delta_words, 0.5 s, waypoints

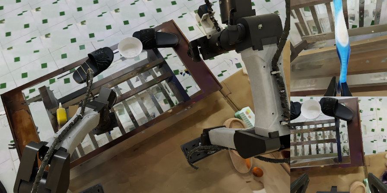R 188 543 373, -20 89 42, 92 1 40, 93. L -160 834 170, 0 100 -5, 94 1 34, 9. Camera 860, 0 94 35, 100 0 0

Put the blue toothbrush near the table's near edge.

R right 0 L right 1 down 10 away 4 tipaway 2 ccw 2 close 9
